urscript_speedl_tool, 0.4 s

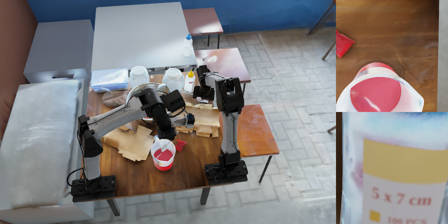R 206 1097 847, 4 97 25, 98 1 -18, 70. L 18 862 463, 30 95 -10, 11 -14 -98, 6. Camera 1111, 0 83 56, 100 0 0

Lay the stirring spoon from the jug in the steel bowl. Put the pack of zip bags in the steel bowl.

speedl(in_tool([0.002, -0.002, 0.000, 0.00, 0.00, -0.01]), a=5) # right
rq_move(78) # right
speedl(in_tool([0.000, 0.000, 0.000, 0.00, 0.00, 0.00]), a=5) # left
rq_move(252) # left
